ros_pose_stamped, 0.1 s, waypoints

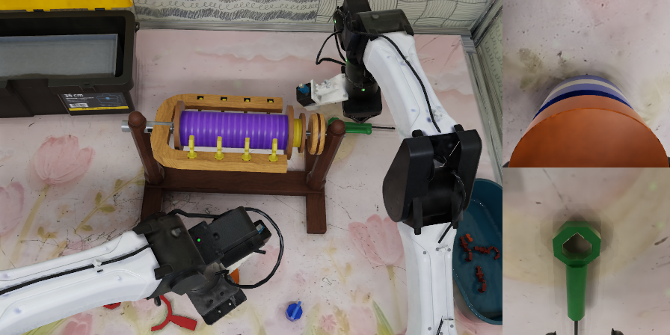R 494 -260 61, 5 -21 -98, 100 -2 6, 30. L 166 17 72, 11 -15 -98, -83 -56 -1, 78. Camera -3 -11 843, 43 -4 -90, -1 -100 4
right_pose: {position: {x: 0.4937, y: -0.2603, z: 0.0606}, orientation: {x: 0.713, y: 0.693, z: -0.053, w: 0.093}}
right_gripper: {position: 0.0300}
left_pose: {position: {x: 0.1657, y: 0.0167, z: 0.0720}, orientation: {x: 0.879, y: -0.469, z: 0.083, w: 0.041}}
left_gripper: {position: 0.0777}

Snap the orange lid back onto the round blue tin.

right_pose: {position: {x: 0.4932, y: -0.2606, z: 0.0608}, orientation: {x: 0.713, y: 0.692, z: -0.052, w: 0.093}}
right_gripper: {position: 0.0303}
left_pose: {position: {x: 0.1664, y: 0.0170, z: 0.0486}, orientation: {x: 0.878, y: -0.469, z: 0.082, w: 0.043}}
left_gripper: {position: 0.0368}
